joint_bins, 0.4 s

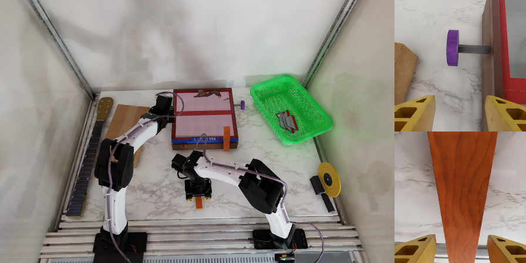R joints 58 118 85 -66 -12 52, 156 4 40, -27 -1 -96, 7 -100 -1, 44. L joints -19 122 92 -17 -18 -15, 544 158 106, 71 6 -70, 5 -100 -3, 40. Camera -104 1 986, 52 0 -85, -2 -100 -1

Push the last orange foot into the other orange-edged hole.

128 128 128 128 128 128 46 131 133 131 132 134 133 109
